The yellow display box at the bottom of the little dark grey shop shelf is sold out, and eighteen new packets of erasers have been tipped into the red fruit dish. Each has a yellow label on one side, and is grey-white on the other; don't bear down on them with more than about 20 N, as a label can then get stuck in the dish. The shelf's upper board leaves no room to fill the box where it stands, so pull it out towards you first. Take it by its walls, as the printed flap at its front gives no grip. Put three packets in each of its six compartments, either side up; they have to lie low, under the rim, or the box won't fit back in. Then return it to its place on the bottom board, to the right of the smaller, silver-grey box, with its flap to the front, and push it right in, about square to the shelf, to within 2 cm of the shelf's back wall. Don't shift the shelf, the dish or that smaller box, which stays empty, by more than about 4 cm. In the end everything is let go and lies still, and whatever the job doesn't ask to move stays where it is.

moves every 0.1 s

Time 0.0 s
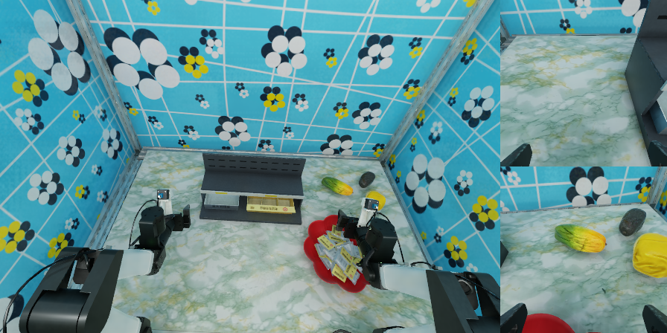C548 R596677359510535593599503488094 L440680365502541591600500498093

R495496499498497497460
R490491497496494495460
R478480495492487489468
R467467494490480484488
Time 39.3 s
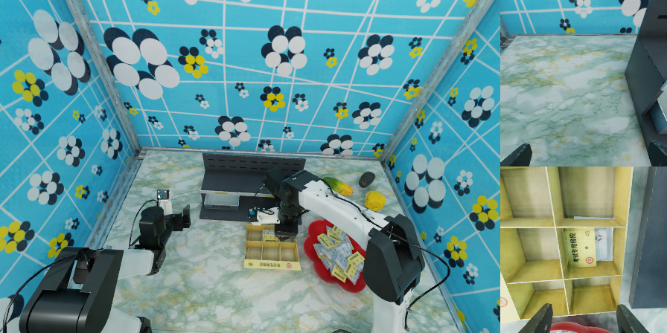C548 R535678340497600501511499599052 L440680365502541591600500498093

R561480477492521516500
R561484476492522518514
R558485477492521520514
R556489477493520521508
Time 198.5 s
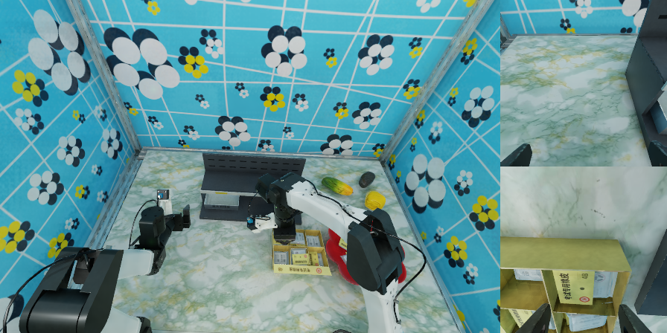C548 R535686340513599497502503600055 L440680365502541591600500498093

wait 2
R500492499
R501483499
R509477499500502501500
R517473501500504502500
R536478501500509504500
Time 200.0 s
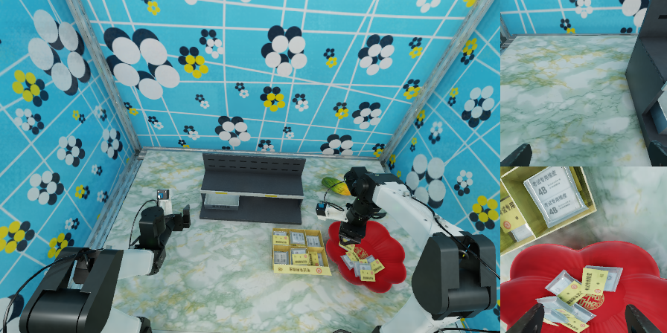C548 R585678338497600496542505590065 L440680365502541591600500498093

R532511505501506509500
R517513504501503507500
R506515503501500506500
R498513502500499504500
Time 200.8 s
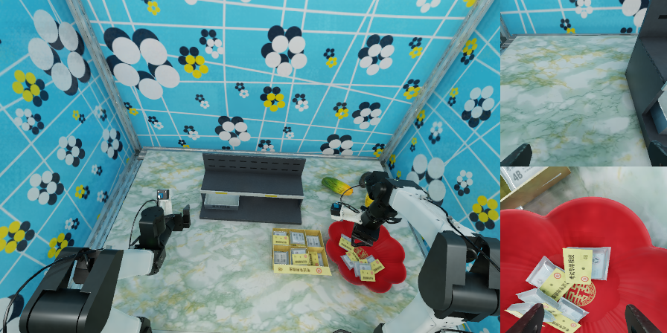C548 R593682338491600498546505588065 L440680365502541591600500498093

R495505501
R496505501
R497505500
R498505500
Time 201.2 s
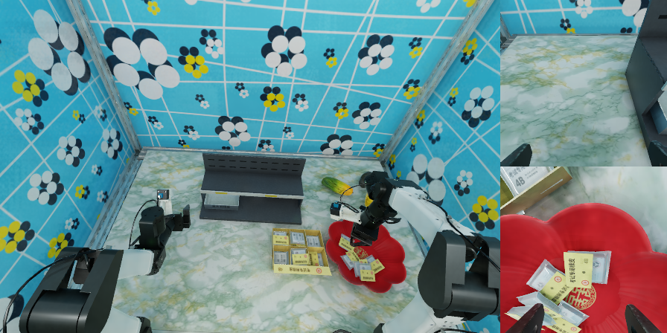C548 R592682339489599498546506588065 L440680365502541591600500498093

R499504500
hold
hold
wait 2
R500507501500501499495
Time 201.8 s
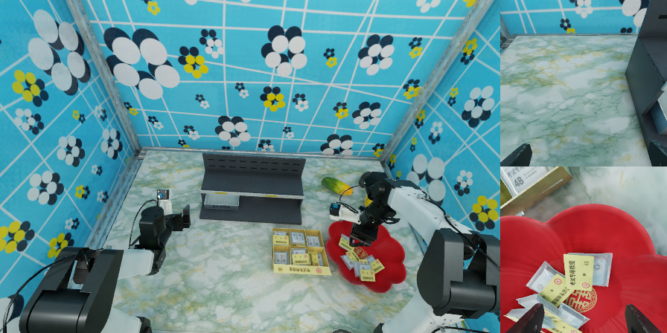C548 R592683339489599498546507588065 L440680365502541591600500498093

R499515502501501499495
R498521502501502499495
R497524503
R497522505
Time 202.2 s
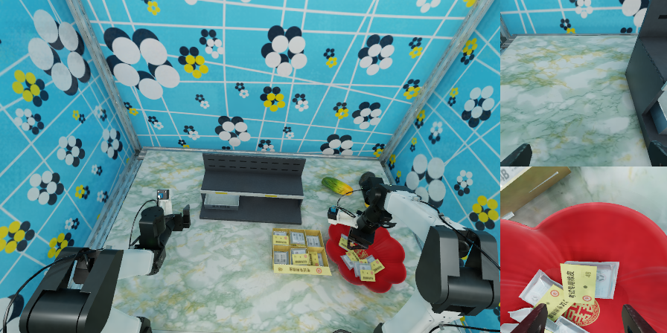C548 R591689338489599497547508588060 L440680365502541591600500498093

R497522506
R497519505
R497516504
R498510504
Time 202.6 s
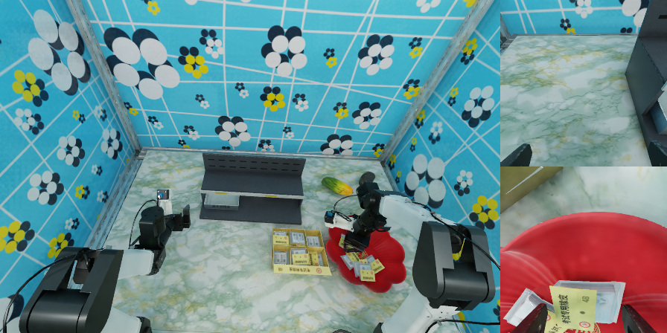C548 R591695339489599498547507588060 L440680365502541591600500498093

R499505503
R499502501
R499501498
R499501498500501499495
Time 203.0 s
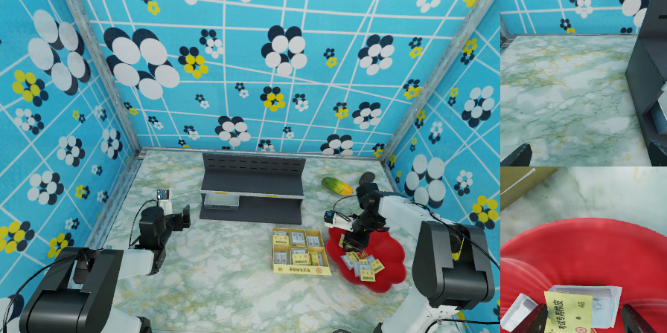C548 R591696339489599499547506588059 L440680365502541591600500498093

R499501498500501499495
R499501497499501499494
R499501496499501499494
R499501496499501499494
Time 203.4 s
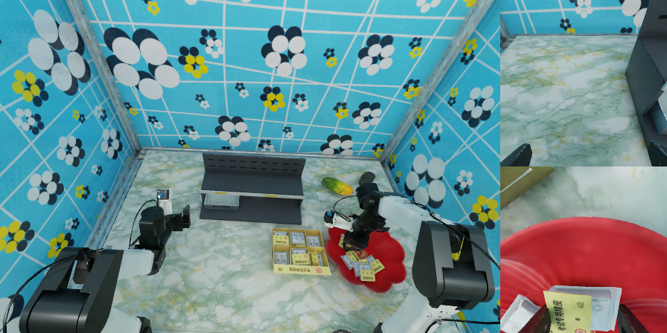C548 R591696339489599499547506588051 L440680365502541591600500498093

R499500497499500499494
R499500498500500500494
R499499499500500500494
R500498501500500500494
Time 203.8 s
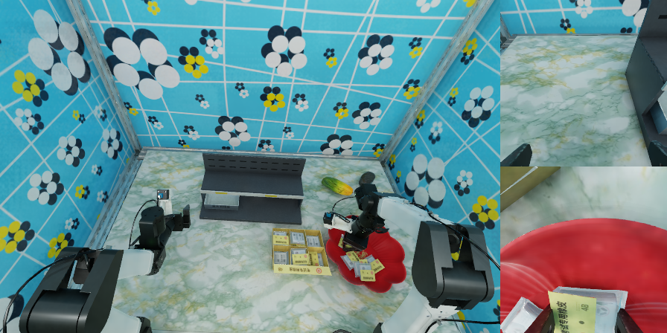C548 R590697338490599498547507588045 L440680365502541591600500498093

R501498501500500500495
R501498501501500500495
R501498501501500500507
R500498501
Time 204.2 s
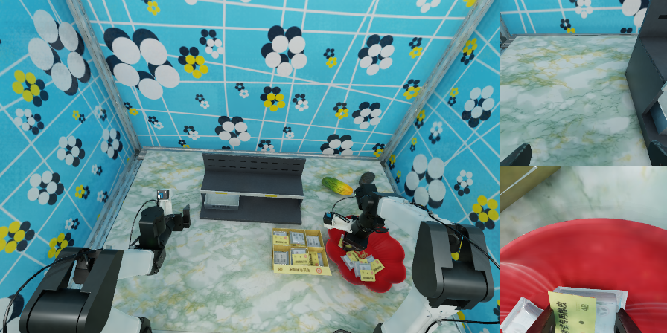C548 R590697338490599498547507588044 L440680365502541591600500498093

R500498501
R501498501
R500498501
R500498501
R500498501
R500498501
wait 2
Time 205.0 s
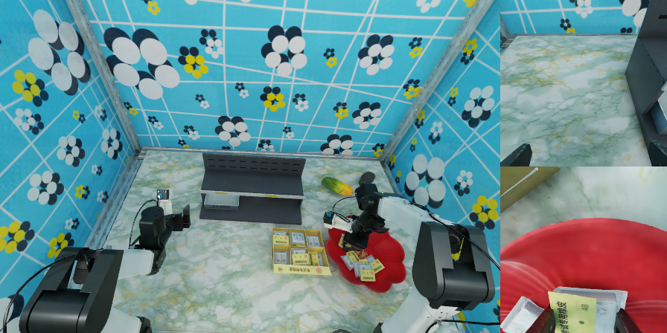C548 R590696339490599499547506588044 L440680365502541591600500498093

hold
R501491500
R501481500500499500500
R499465499499494499500
R497452500499489498500
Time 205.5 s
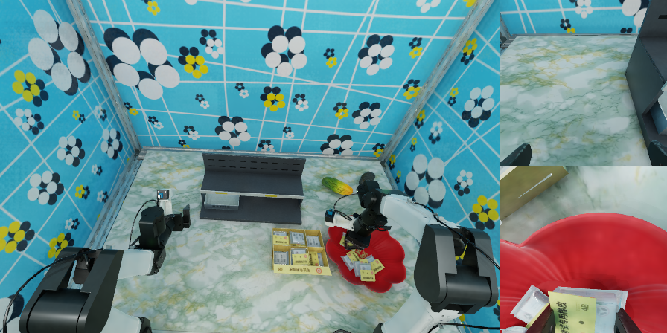C548 R590690339490599499546506589044 L440680365502541591600500498093

R486454493498484497500
R476462483496480496500
R460480469494477495500
R450491464494476494500
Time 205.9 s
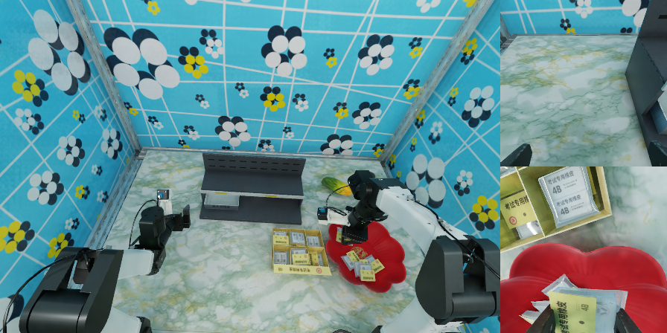C548 R579679335492600497527505596044 L440680365502541591600500498093

R450498466495478494500
R456504468495481494500
R470510476496488495500
R479513482497492495500
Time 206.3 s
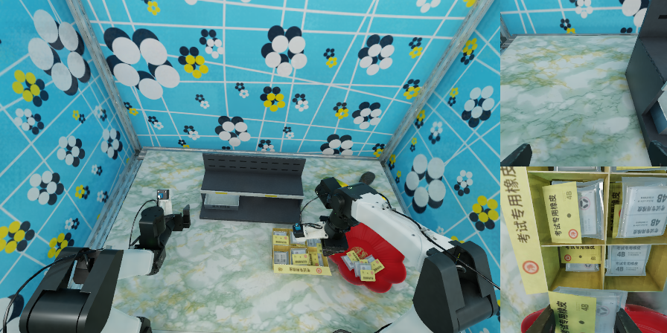C548 R563679326497600492504508600044 L440680365502541591600500498093

R489516488498497496500
R493517495500499497500
R498514500
R500510503
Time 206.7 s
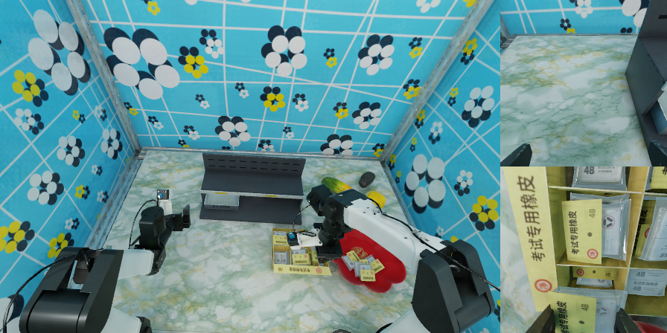C548 R560682323498600490502510600044 L440680365502541591600500498093

R500506504
R501506502
R502506501
R502506501
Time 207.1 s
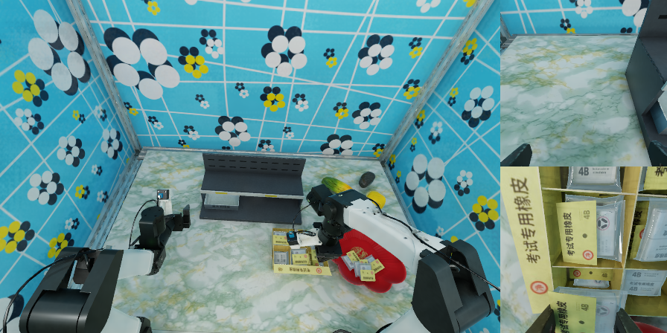C548 R560683324498600492502508600044 L440680365502541591600500498093

R501505500
R501504500
R501504500
R501504500
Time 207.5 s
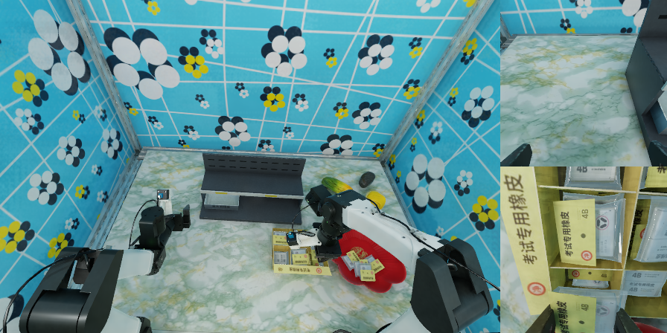C548 R560684324500600491502509600044 L440680365502541591600500498093

R501502500
hold
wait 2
R500502499
R500504498
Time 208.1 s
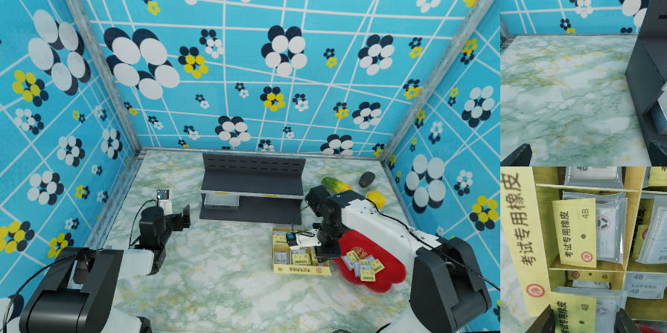C548 R560684324500600491502509600044 L440680365502541591600500498093

R500504498
R500502500
R499500501500500501514
R499500501500500501511
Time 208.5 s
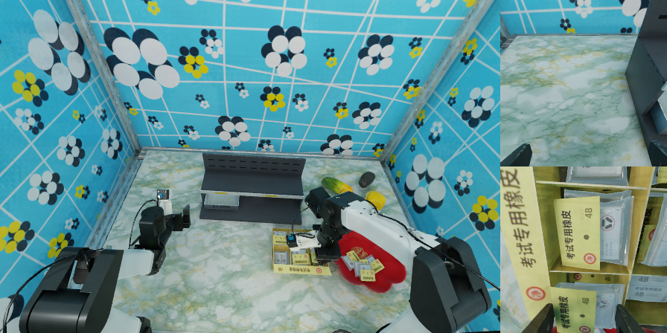C548 R561685323500600490503510600052 L440680365502541591600500498093

R499500501500500500506
hold
hold
hold
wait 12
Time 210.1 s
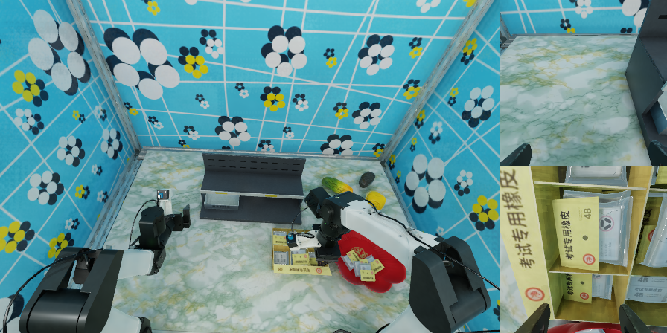C548 R561685324500600490503510599056 L440680365502541591600500498093

hold
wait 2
R501491499
R501482499500501501500
R510476497500510501500
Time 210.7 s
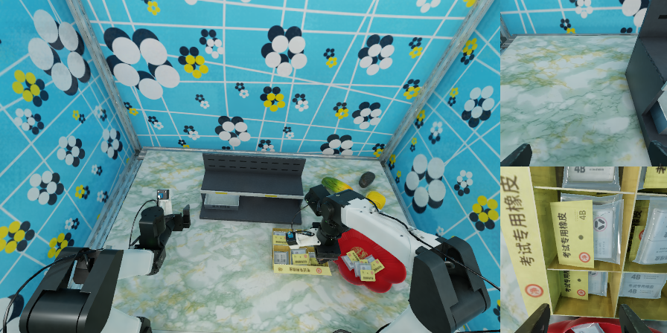C548 R560683325500600491503509600056 L440680365502541591600500498093

R519474492499518502500
R533478486498532504500
R543481484497543506500
R548488481496551507500
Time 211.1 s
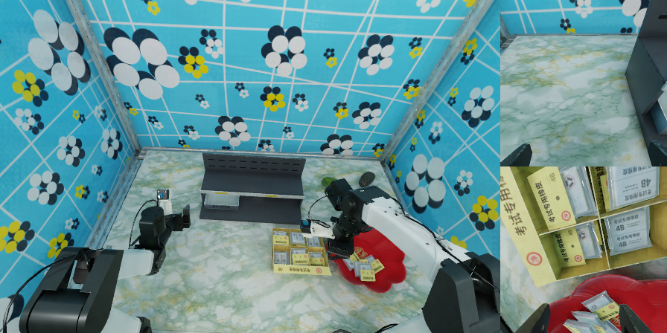C548 R571676324494600494534507594056 L440680365502541591600500498093

R548494477495554508500
R546498477495554509508
R544498478496555510508
R542500480497553510505
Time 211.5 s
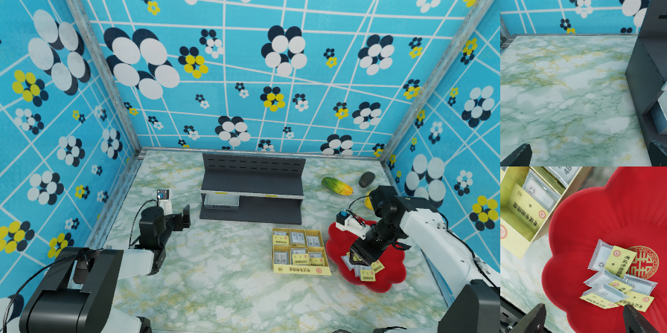C548 R588675319485599498579513559062 L440680365502541591600500498093

R539502482497552510500
R531505485498544509500
R524507488499538508500
R512509493500526507500
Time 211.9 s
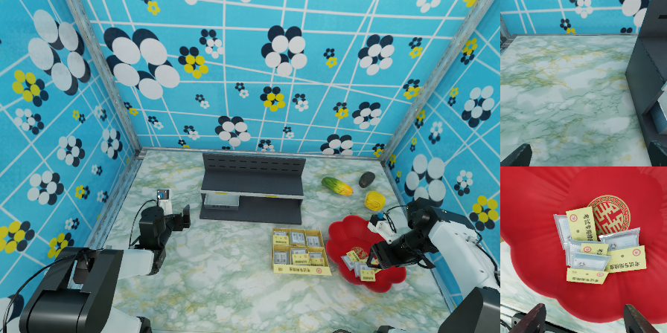C548 R600677314480598503597519517062 L440680365502541591600500498093

R504510496501518505500
R499508499502510504500
R498505499502506503500
R498502500503503502500
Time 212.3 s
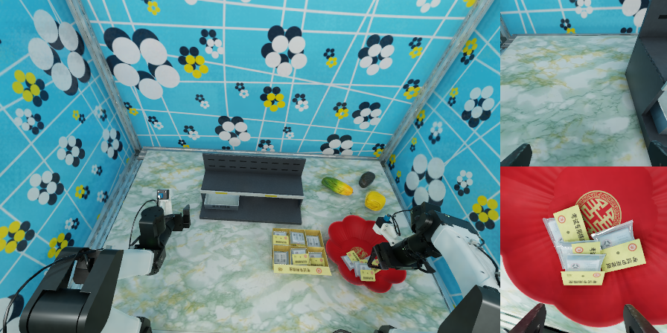C548 R601678314479598505597521507062 L440680365502541591600500498093

R498502499502502502500
R497502498502502502500
R497501498502502502500
R498501498502501502500
